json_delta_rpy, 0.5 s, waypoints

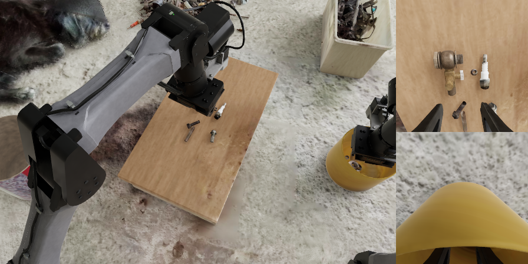R 273 -379 66, 8 -2 -100, -26 -97 0, 31. L 357 -2 156, 7 -14 -99, -53 -84 9, 48. Camera 2 -3 723, 46 1 -89, 0 -100 -1

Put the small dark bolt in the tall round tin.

{"right": {"position": {"x": -0.1, "y": 0.0, "z": 0.0}, "grip": 0.33}, "left": {"position": {"x": -8.7, "y": -27.7, "z": 13.3}, "rotation": {"roll": -0.5, "pitch": -6.2, "yaw": 4.6}, "grip": 0.53}}
